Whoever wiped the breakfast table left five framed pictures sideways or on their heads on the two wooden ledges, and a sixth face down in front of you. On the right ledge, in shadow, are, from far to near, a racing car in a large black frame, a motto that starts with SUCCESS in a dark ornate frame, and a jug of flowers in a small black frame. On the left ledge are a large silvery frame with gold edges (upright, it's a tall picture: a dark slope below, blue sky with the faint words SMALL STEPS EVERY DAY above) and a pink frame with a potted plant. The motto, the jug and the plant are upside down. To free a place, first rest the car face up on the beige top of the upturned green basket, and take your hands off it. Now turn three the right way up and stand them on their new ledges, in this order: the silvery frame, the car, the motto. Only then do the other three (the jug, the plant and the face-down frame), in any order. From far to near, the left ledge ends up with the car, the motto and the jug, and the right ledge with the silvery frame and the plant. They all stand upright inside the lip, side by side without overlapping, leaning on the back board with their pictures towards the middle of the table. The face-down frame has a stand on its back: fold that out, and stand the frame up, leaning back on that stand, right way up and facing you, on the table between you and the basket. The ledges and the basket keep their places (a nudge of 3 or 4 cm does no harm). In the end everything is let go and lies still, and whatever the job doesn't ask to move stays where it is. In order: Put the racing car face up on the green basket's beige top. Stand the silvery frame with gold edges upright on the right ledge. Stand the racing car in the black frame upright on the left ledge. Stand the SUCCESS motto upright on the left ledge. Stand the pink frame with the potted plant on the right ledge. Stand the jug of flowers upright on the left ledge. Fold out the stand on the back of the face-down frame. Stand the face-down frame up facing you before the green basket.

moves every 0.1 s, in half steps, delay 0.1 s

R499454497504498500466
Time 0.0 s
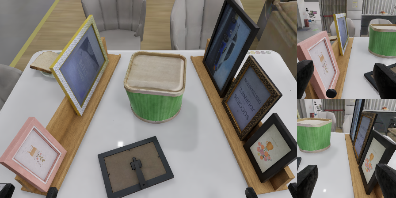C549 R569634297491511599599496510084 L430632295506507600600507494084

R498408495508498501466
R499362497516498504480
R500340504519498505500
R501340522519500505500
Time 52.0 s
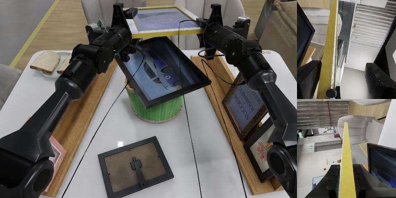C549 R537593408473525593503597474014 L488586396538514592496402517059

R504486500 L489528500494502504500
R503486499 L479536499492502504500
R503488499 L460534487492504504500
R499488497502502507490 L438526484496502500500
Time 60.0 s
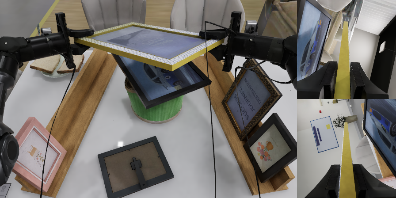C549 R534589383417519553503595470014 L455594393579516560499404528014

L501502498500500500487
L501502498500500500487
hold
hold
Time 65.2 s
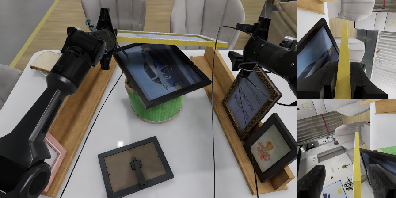C549 R560593388479532592485592465060 L472590391510542590509409541014

R516500510505506491500 L494446511526502512490
R511496504504504495500 L495464507517502511490
R504498501 L496480505512500509490
L496492505506500507490
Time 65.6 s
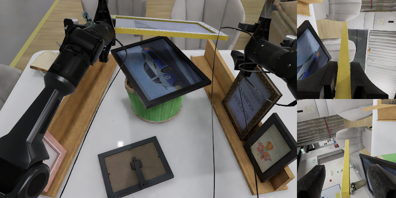C549 R562593389482531593487593467060 L472584392510533594511406532014

L497500503
L499504502
L499506502
L499506502
L499506502
L499506502
L497504501
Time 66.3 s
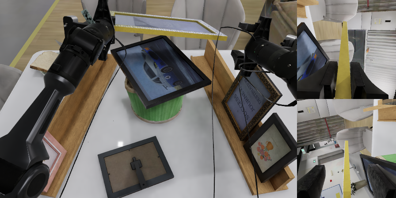C549 R562593389482530594487594467060 L472583392510531594513406530014

hold
hold
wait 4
R486496508500504500500
R472492513502506501500
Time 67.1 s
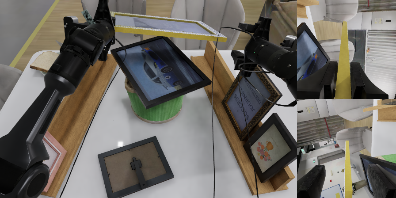C549 R562593389482531594487593467060 L472584392510532594514406530014

R457490525502506501500
R452488527
R459486523504504500500
R469488521
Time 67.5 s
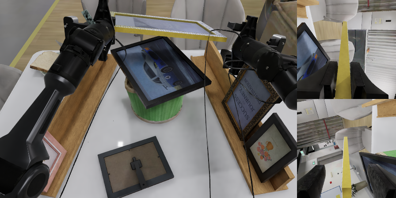C549 R554594392484532593486593466060 L472584392510532594514406530014

R474486518
R479486518503502497500
R482486515
R488484508
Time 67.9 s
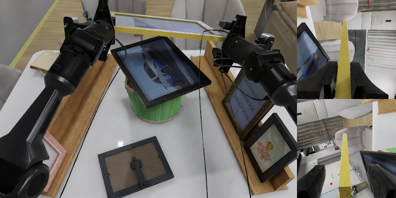C549 R549595395485532593485593465060 L472584392510532594514406530014

R491486507
R491486507
R491488507
R491488507
